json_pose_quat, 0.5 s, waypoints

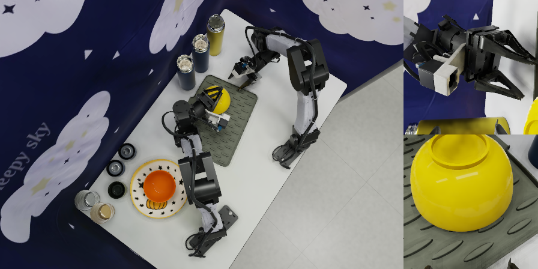R 341 -231 28, 14 83 -55, 99 -17 -1, 54. L 343 -136 114, -5 -99 -12, -7 13 -99, 38. Camera 148 144 1180, 12 -11 -99, -70 -71 0
{"right": {"position": [0.341, -0.231, 0.028], "rotation": [0.310, -0.672, -0.567, -0.362], "gripper": 0.054}, "left": {"position": [0.343, -0.136, 0.114], "rotation": [0.041, 0.012, -0.749, 0.661], "gripper": 0.038}}

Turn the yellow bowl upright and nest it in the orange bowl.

{"right": {"position": [0.339, -0.236, 0.024], "rotation": [0.303, -0.678, -0.572, -0.350]}, "left": {"position": [0.350, -0.126, 0.120], "rotation": [0.020, -0.001, -0.744, 0.668]}}
